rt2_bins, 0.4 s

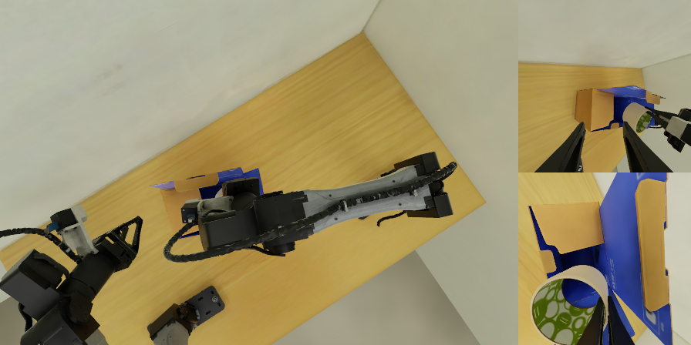R 195 37 235, 48 14 -86, 81 -45 38, 7. L 241 238 267, 43 -61 -66, -16 -77 61, 51. Camera 128 7 949, 10 -6 -99, -53 -85 0

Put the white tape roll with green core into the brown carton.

0 136 126 105 127 128 128 255 128 128 128 128 128 128 117
